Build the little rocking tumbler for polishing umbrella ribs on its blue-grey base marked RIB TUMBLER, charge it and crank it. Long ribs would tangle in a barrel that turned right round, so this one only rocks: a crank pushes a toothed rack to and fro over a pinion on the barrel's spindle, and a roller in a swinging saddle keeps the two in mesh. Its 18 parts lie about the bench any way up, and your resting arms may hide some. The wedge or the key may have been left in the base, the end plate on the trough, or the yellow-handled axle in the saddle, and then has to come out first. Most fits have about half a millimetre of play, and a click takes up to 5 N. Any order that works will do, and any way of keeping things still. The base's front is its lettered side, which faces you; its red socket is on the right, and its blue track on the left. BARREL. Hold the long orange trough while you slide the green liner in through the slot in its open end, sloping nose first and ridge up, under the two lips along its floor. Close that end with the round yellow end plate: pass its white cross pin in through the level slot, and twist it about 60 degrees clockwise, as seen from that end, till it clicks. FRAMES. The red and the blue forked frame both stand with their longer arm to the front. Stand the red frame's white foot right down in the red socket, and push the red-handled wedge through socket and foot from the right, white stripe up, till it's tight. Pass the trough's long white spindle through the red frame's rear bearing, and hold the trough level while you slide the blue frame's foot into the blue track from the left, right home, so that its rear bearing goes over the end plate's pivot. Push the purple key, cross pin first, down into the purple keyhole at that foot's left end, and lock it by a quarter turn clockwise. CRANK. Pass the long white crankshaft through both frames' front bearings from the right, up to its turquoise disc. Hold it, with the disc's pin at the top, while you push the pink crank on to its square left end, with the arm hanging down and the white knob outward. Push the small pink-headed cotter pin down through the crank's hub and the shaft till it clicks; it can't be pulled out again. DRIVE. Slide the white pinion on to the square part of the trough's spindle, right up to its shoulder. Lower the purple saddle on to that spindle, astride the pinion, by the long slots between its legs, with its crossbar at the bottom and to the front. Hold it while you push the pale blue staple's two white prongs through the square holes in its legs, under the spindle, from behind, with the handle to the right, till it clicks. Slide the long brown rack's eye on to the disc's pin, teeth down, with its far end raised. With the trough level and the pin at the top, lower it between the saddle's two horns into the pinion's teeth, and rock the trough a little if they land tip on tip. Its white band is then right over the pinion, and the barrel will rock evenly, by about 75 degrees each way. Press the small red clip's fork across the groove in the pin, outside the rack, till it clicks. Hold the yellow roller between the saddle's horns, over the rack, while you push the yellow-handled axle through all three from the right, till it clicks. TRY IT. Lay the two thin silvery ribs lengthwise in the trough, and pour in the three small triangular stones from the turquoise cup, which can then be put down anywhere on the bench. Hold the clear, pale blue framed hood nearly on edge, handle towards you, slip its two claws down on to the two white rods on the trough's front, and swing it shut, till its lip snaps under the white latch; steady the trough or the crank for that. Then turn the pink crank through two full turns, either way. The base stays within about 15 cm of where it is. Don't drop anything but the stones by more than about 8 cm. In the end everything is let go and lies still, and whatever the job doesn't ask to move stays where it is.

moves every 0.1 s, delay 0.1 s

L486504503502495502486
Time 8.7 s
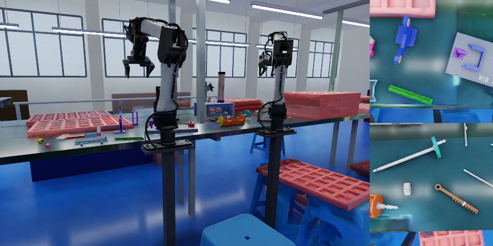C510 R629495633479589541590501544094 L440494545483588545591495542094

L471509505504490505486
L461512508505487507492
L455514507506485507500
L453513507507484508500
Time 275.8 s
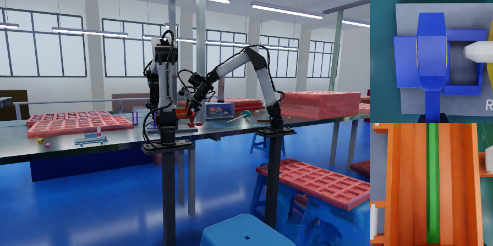C510 R501549587446584511481475595068 L457551565495597526599501515010

L518498501501502495491
L521498502500503495491
L522498502500503495491
L524498502501503494491
L527499503501503493491
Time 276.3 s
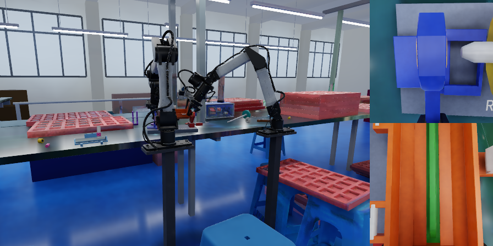C510 R501549587446584511481475595068 L458551565493597525599503515010

L529499503501503492491
L531499503501503491491
L533499503502503490491
L534499504502503489491
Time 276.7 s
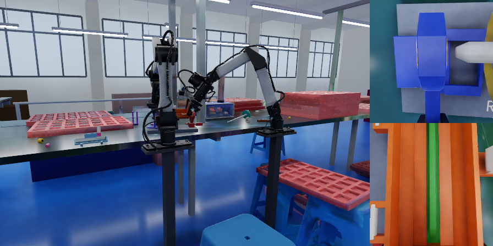C510 R501549587446584511481475595068 L458551565490596524599507516010

L535499504502505488491
L536499504502506486491
L538499504502508485491
L541499505502509483491
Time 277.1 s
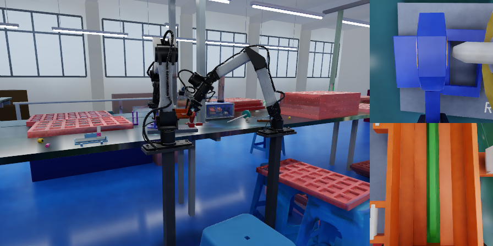C510 R501549587446584511481475595068 L459551565489596524598507518010

L544499505502511482491
L546498505503511481491
L549498505503512480491
L549498505503512480491
L549498505503512480491
L549498505503512480491
L549498505503512480491
L548498505503512480491
L548498505503512480491
L548498505503512480491
L548498505503512480491
L545498505503512481491
L542498504502512482491
L540499503502512482491
L537499503502511483491
L537499503502511483491
L534499502502511483491
L531499502502511484491
L528499501502510484491
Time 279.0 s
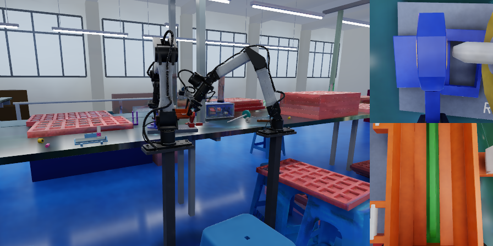C510 R501549587446584511481475595068 L459551565489596524598507519010

L527499501502510485491
L525499501502510486491
L522499500501509487491
L519499500501509488491
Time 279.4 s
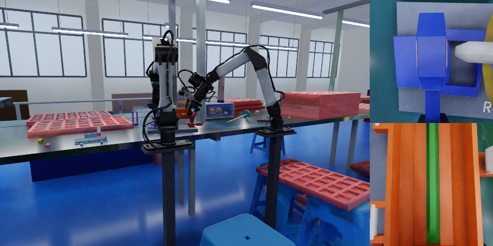C510 R501549587446584511481475595068 L459551565491597525598504518010

L519499500501508489491
L516499500501507490491
L513499499501506491491
L510499499501504491491
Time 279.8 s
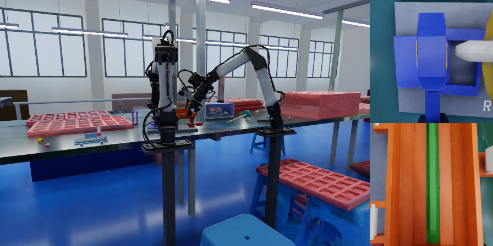C510 R501549587446584511481475595068 L459551565493597525599503516010

L509499499501504492491
L512498499500503493491
L514498500500503494491
L513498500500502496491
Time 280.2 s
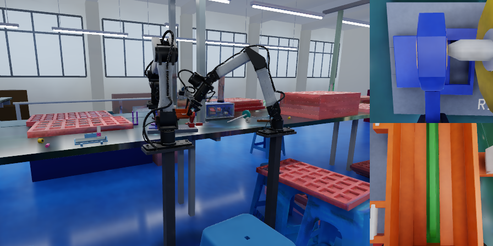C510 R501549587446584511481475595068 L460551565498597526599498515010

L514497500500502497491
L514498500
L512497500
L513497500
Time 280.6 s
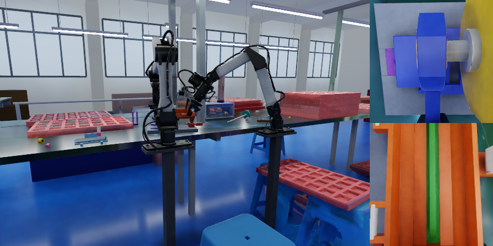C510 R501549587446584511481475595068 L462551566499597526599497514010

L515497500
L517497500
L519497501500502497491
L522497501500502496491
